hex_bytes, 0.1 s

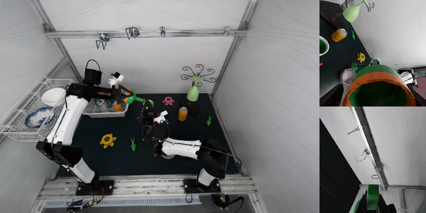R -65 501 449, -8 -31 95, -37 89 26, 12. L -151 469 463, 94 31 12, 33 -82 -46, 88. Camera 882, 0 76 65, 100 0 0

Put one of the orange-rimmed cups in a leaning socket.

800800800800800800FFF80080080080E7F87FC0BB
